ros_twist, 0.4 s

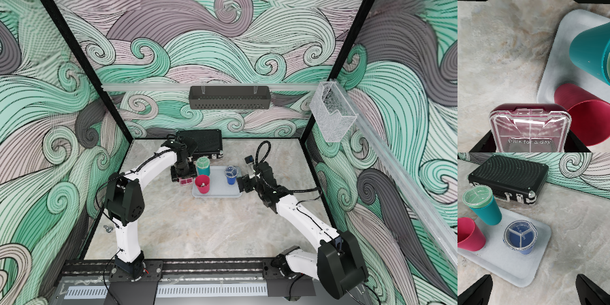R 342 -148 182, 74 33 -58, 41 -91 0, 89. L 367 140 121, 9 3 -100, 25 -97 0, 67. Camera -122 -56 898, 64 -2 -77, -1 -100 1

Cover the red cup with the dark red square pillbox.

right_twist: {linear: {x: 0.000, y: 0.000, z: 0.000}, angular: {x: 0.00, y: 0.00, z: 0.00}}
right_gripper: {position: 0.089}
left_twist: {linear: {x: 0.009, y: -0.107, z: 0.021}, angular: {x: -0.01, y: 0.06, z: -0.67}}
left_gripper: {position: 0.057}
